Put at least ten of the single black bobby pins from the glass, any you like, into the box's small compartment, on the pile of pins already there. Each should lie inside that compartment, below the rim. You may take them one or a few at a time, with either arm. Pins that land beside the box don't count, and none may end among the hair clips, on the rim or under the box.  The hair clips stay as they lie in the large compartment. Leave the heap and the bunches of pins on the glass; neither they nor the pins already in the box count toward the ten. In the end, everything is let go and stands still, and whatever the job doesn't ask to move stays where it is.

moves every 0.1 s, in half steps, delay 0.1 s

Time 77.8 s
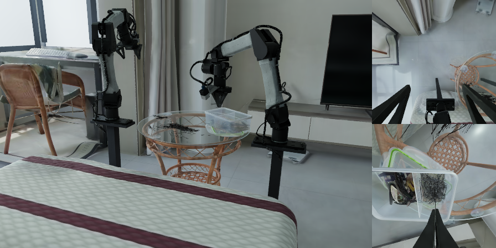C517 R542586607501600499440501580001 L427537686518590541593499463094

R502492499
R502494499
R502494499
R502494499
R502494499
R502494499
R502494499
R502494499
R501496497
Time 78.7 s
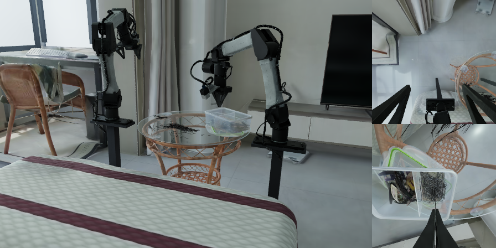C517 R543585607500600499440501580001 L427537686518590541593499463094

hold
hold
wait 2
R491530491
R483558483
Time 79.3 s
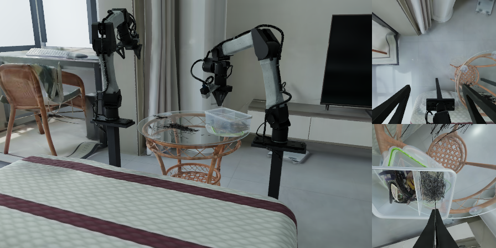C517 R543585607500600500440500580001 L427537686518590541593499463094

R480574485
R474576492
R475560503
R479552507
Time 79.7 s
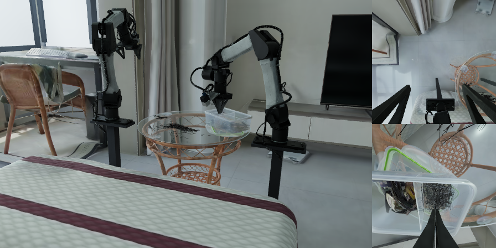C517 R543594604501600499439502579001 L427537686518590541593499463094

R481540507
R484536503
R488532499497502499514
R492530497497502497509
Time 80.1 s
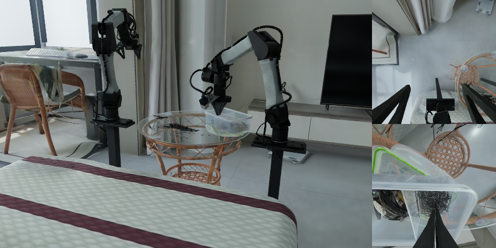C517 R541596605498600502440498580003 L427537686518590541593499463094

R491528495496502495505
R491526495496502495500
R491524495496502495500
R494524496496502495500
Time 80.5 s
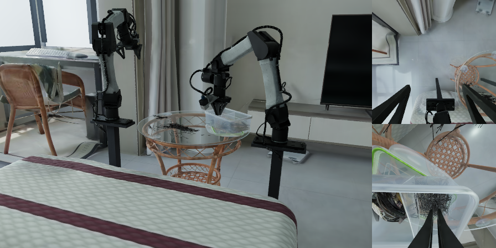C517 R541597605498600502440498580008 L427537686518590541593499463094

R494524496496502495500
R494496496496502495500
R494468496496502495500
R485418487496510495500
R481376478497520497500
R455398432494546496506
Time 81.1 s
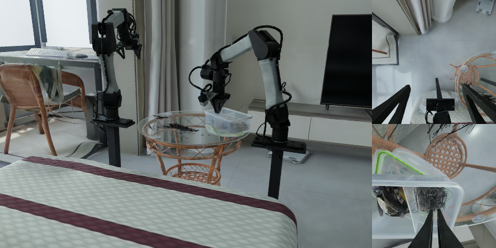C517 R538588606497600503442496581008 L427537686518590541593499463094

R440434389491570495506
R435492356488588492509
R439528354488602492506
R468570374492612493500
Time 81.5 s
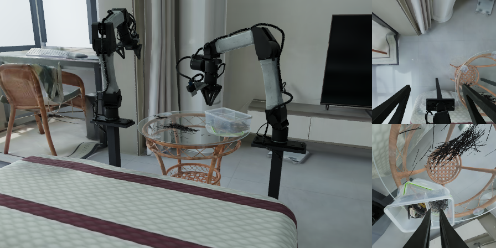C517 R527581590497600502462497593017 L427537686518590541593499463094

R486600394497616497500
R488604435501594502500
R475592470506570508500
R462570498509544514500
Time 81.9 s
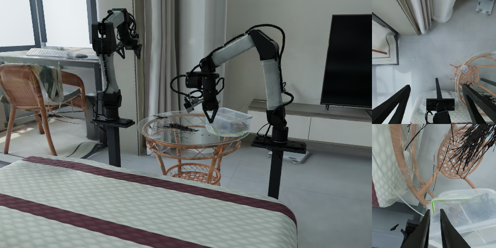C517 R529596572506600498506502600018 L427537686518590541593499463094

R464562503506526513500
R470556503503514507500
R478554501502508504500
R482548499
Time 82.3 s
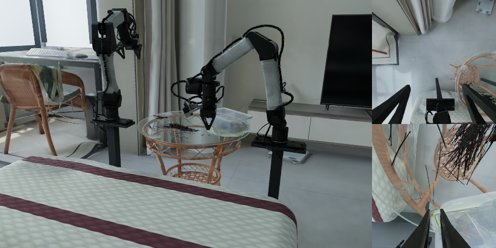C517 R526604572500600501520499598018 L427537686518590541593499463094

R486542498
R488540497
R489540496
R493542494
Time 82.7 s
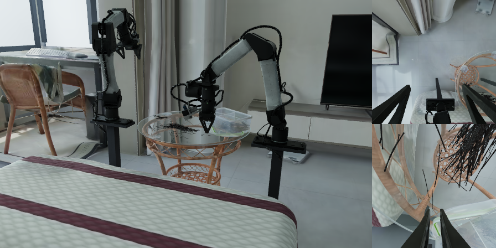C517 R525607572499600501520499598018 L427537686518590541593499463094

R493542494
R493536494
R493530494
R495526494
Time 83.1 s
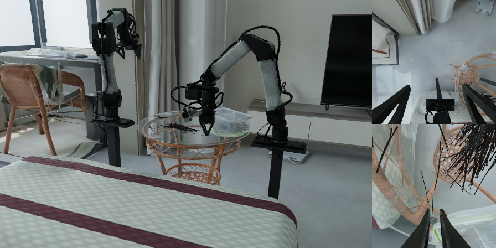C517 R525609572499600501520499598018 L427537686518590541593499463094

R495526494
R495526494
R495526494
R495526494
R495526494
R495528494498502496496
R495528494
R495528494498502496483
R496528495498502496485
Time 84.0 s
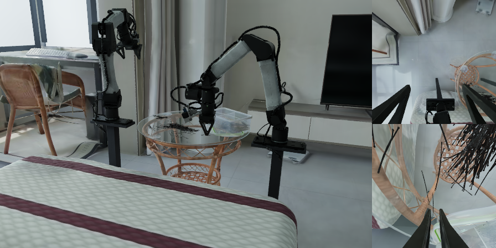C517 R525609572498600501520500598010 L427537686518590541593499463094

R498528496
R498528496
R498528496
R499528498
R499502498
R499474498
R496424506500488496500
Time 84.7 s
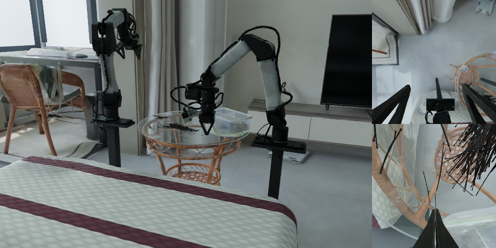C517 R525609572498600500520500598001 L427537686518590541593499463094

R497374512501472497500
R504344542502454499500
R522344562500440496500
R563392588499432487500
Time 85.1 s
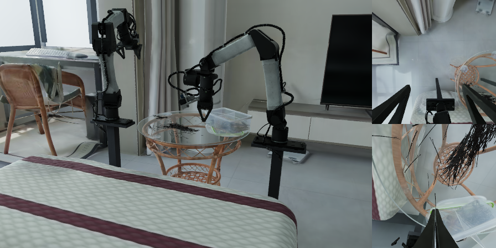C517 R521587579493600503505497600001 L427537686518590541593499463094

R592436598496426482500
R612478600495420480500
R613494606495416485500
R591510592498422490500
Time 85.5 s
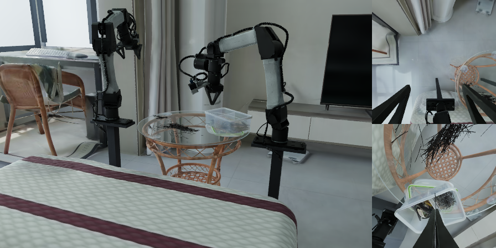C517 R534579595496600502479497598001 L427537686518590541593499463094

R570518580497428493500
R540532552497446493500
R518540534497460493500
R500532520497476495500
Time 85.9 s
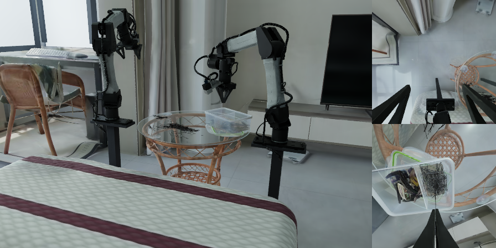C517 R547581607498600500452499587001 L427537686518590541593499463094

R496526515498486496500
R496524511497492495500
R497522508497496495500
R497522508
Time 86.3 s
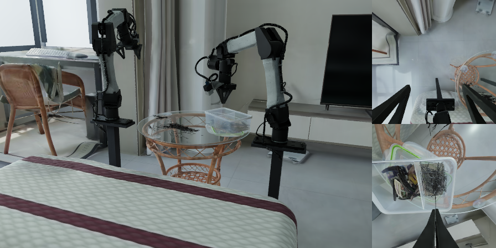C517 R547582608498600501447498584001 L427537686518590541593499463094

R497522508
R497522508
R497522508
R497522508
R497522508
R497522508
R499518507
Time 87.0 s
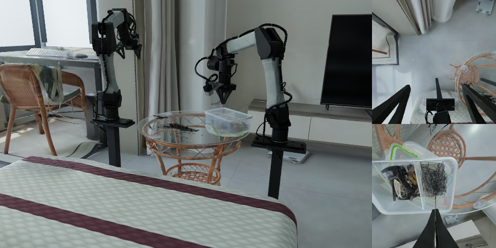C517 R547583608499600499446500584001 L427537686518590541593499463094

R499508507
R500500504
R500498504
hold
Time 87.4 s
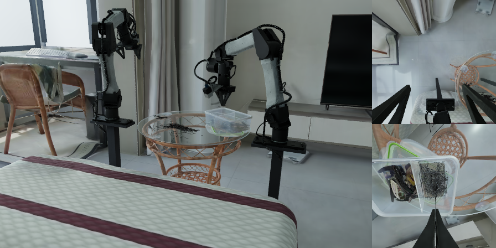C517 R547585609500600499446501584001 L427537686518590541593499463094

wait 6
R499496503
R498496501
hold
hold
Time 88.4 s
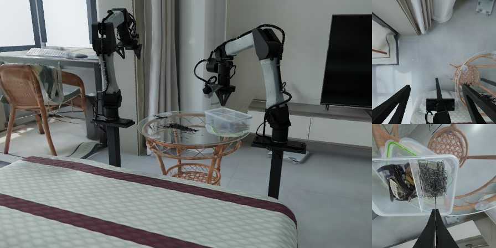C517 R547585609500600499446501584001 L427537686518590541593499463094

hold
R500526500
R499554498501498502500
R499576498
R501588493
R497570499
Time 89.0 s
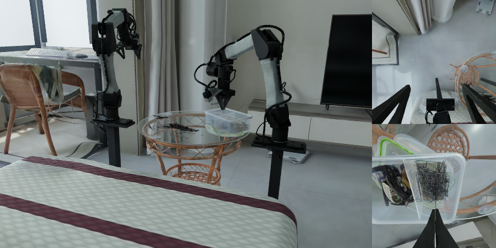C517 R547591609500600499446501584001 L427537686518590541593499463094

R496552502
R496534502
R499526498
R503522492497500499514
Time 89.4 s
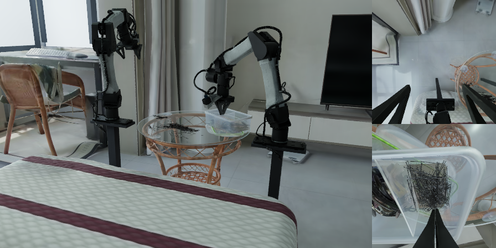C517 R546597610499600501446498584001 L427537686518590541593499463094

R506520489497500497509
R508518488495500498505
R508516488
R508516488
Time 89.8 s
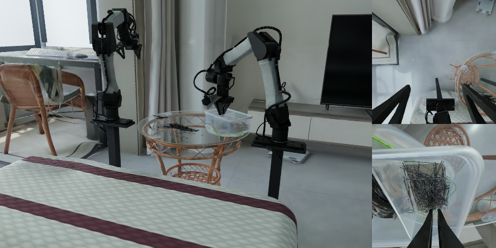C517 R546598610499600502446498584009 L427537686518590541593499463094

R507516486
R505516487
R507490486
R507466486
R501418484
R495376480
R462386451495506498500
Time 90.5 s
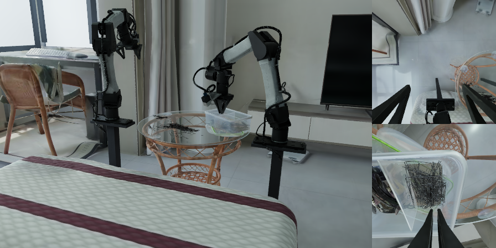C517 R544590613498600503446496584009 L427537686518590541593499463094

R432416415491510495500
R408460386488516492507
R401484387490522492508
R401512400490528492509
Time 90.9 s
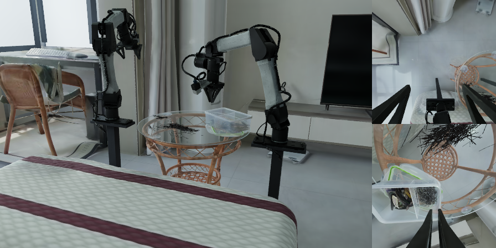C517 R527578601496600504445494583015 L427537686518590541593499463094

R401532409490532492500
R401546416492532493500
R400552418495532494500
R403564424496532495500
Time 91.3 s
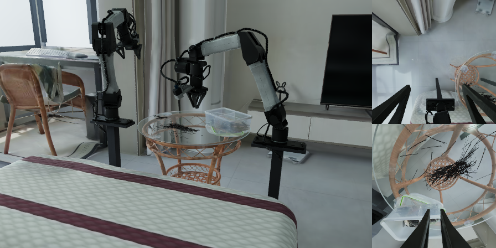C517 R509585587499600501452499588019 L427537686518590541593499463094

R403574433497530499500
R430580453500526500500
R452580474502522504500
R475566489501516506500
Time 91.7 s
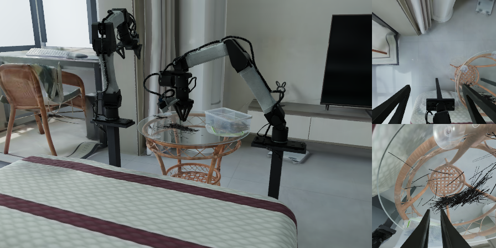C517 R497597578502600500459501591019 L427537686518590541593499463094

R490562498500512504500
R496558495500508500500
R497554495500506500500
R500546496
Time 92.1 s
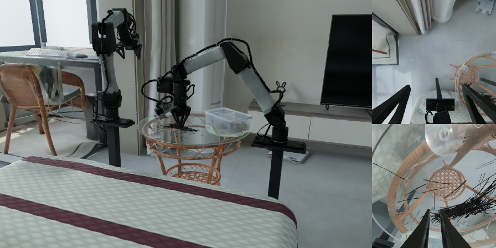C517 R495604578499600501463499593019 L427537686518590541593499463094

R504540494
R502538495
R506538493
R507546492
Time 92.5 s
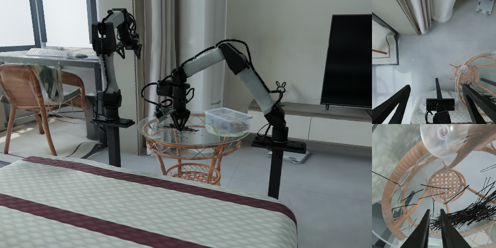C517 R494607578498600501463498593019 L427537686518590541593499463094

R509550491
R507542492
R507534492
R509534491498504496500
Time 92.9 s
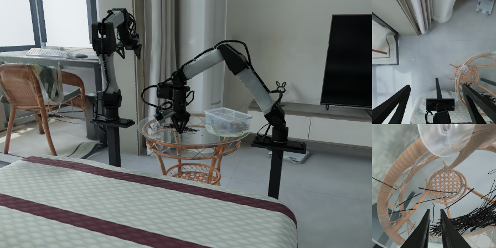C517 R495609578499600501463498593019 L427537686518590541593499463094

R509534491498504496500
R509534491498504496500
R509534491498504496500
R509534491498504496500
R509534491498504496500
R509534491498504496496
R509536491498504496500
R509536491498504496482
R509536491498504496484
R510534493498504496500
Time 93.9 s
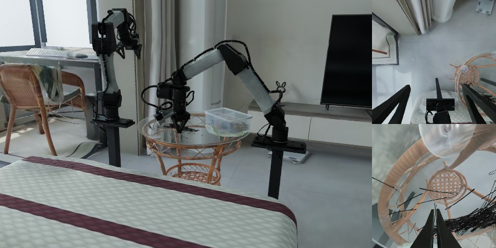C517 R494609578498600501463499593003 L427537686518590541593499463094

R510536493498504496500
R510534493498504496500
R510534493498504496500
R510510493498504496500
R510486493498504496500
R517438499498500496500
R521390503498498496500
R554368521498492496500
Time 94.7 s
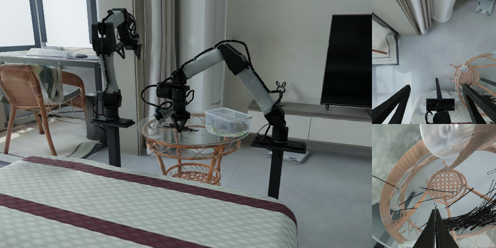C517 R494605578499600500462499593001 L427537686518590541593499463094

R589362536499488498500
R628374553498486496500
R643394557497484495500
R653430555495482489500
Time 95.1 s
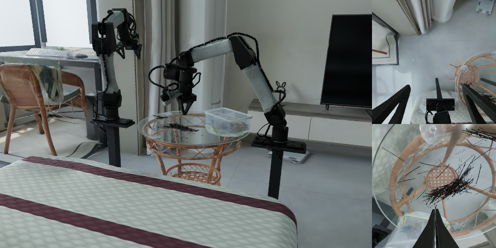C517 R503587587495600502460496592001 L427537686518590541593499463094

R653456550494478487500
R652478548495476489500
R652490551497474493500
R631500541497476495500
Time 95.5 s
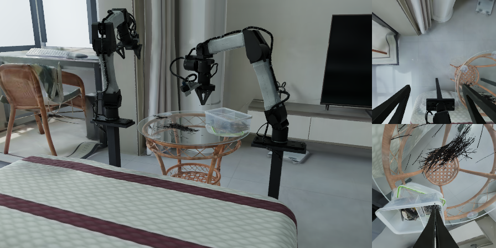C517 R525581599498600501455498589001 L427537686518590541593499463094

R604506533499476498500
R563516517500480500500
R534520506502484504500
R513512500504488505500
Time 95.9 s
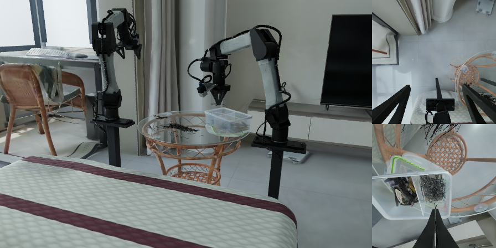C517 R542584606502600498448503586001 L427537686518590541593499463094

R506500499504492505500
R504492498504496505500
R505490496
R505490496
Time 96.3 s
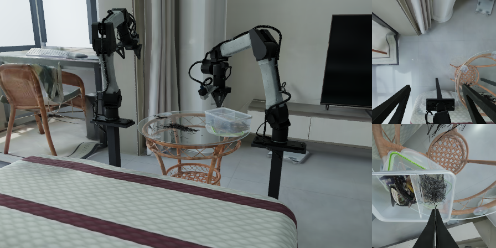C517 R542586607502600498445502584001 L427537686518590541593499463094

R506490495
R506490495
R506490495
R506490495
R506490495
R506492495
R505494496
hold
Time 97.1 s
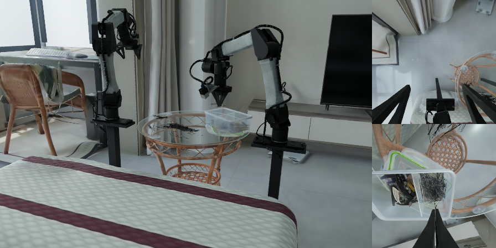C517 R543584606500600500445500584001 L427537686518590541593499463094

hold
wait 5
R490528492
R482556484
R480574485
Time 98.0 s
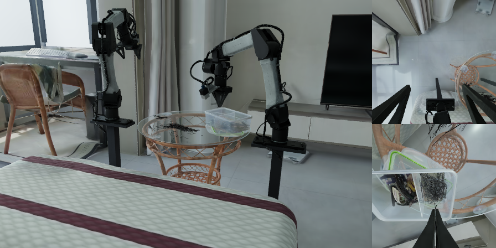C517 R543588605501600499445502584001 L427537686518590541593499463094

R473574490
R474560501
R480552505
R485540505
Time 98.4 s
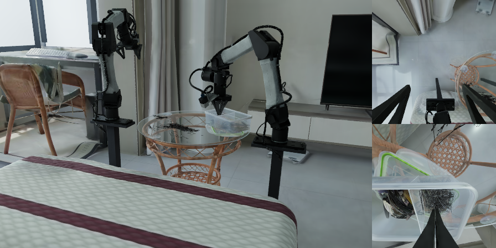C517 R542595604500600501445499583001 L427537686518590541593499463094

R487536501
R490528498497502497514
R491526495495502498509
R495524494494502496505
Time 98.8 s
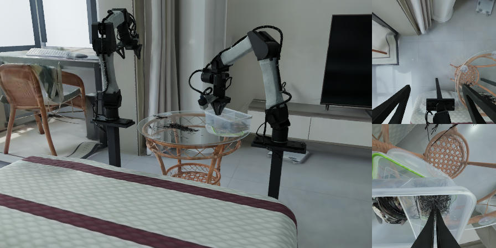C517 R541597605498600502445497583007 L427537686518590541593499463094

R494524492494502496500
R496524491494502496500
R496524491494502496500
R496524491494502496500
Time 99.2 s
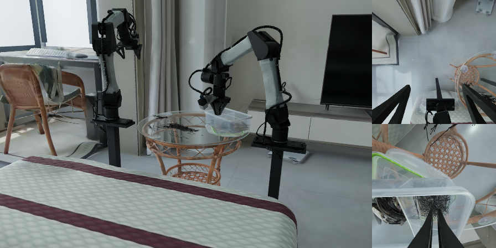C517 R541597605498600502445497583009 L427537686518590541593499463094

R494500492494502496500
R494478492494502496500
R494432492494502496506
R496390491494502496506
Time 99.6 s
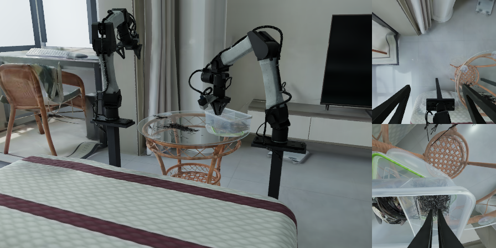C517 R541596605498600502445497583009 L427537686518590541593499463094

R511368475494502496540
R530364451491502495539
R550392428490502492529
R556420421487502491509
